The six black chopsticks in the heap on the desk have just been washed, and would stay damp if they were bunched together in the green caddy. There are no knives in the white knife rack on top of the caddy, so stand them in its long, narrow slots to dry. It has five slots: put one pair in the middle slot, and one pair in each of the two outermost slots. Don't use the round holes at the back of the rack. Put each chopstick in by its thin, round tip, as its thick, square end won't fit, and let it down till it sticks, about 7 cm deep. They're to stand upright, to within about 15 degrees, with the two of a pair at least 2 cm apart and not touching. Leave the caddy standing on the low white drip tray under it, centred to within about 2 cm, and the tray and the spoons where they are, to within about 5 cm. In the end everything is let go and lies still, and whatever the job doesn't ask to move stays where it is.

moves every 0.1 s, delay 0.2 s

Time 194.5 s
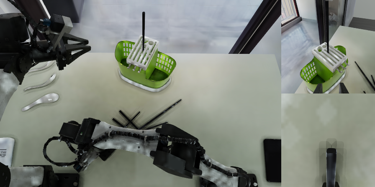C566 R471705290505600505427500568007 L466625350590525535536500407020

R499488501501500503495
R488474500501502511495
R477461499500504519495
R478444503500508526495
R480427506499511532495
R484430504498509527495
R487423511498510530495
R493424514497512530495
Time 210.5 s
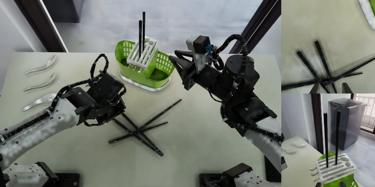C566 R526625339431518570572500570021 L484682319528592526581463545027

R524504482495506495500 L504513489490484503500
R514505490496504496500 L504512488490484503500
R510505496497503498500 L506512487489486503500
R508501497 L504507491492489503500
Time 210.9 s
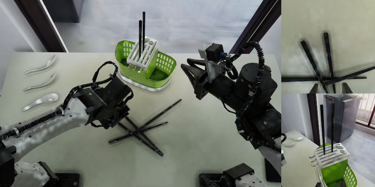C566 R532626333436525572575500567021 L485687316523595519574470560027

R508497498 L503504492493491502500
R507496498 L503503492494492501500
R506496498 L504504491494493501500
R504495498 L504505491493494502500
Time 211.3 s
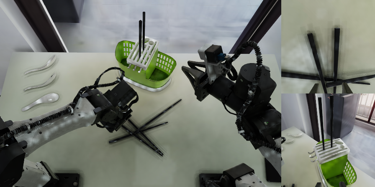C566 R533628333437527573576501565021 L486690314520597515568475569027

R502496498 L504505491493494502500
L503504491494494502500
L503503490494495502500
L502502492495496502500
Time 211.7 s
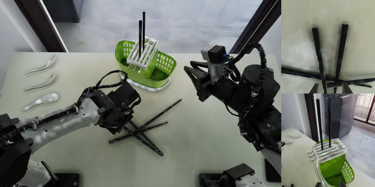C566 R534626332438526573576500565021 L487693312519598511564479574027

L501501494496498502500
L500499495497499502500
L500498496
L499498496
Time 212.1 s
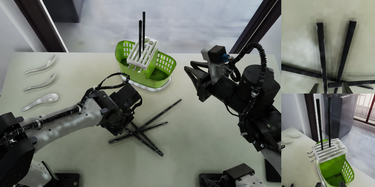C566 R534626332438526573576500565021 L488694310519598509561481577027

L499498497
L499498497
L499500497
L499500498
